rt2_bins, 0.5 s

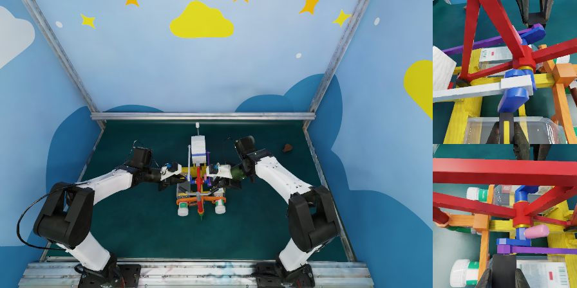R 294 -72 135, -2 71 -71, 99 9 6, 21. L 327 76 108, 13 -86 -49, -99 -8 -13, 11. Camera -99 -61 871, 63 -1 -78, -1 -100 0

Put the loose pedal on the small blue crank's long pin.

0 124 127 128 128 131 132 149 128 128 128 128 128 128 254
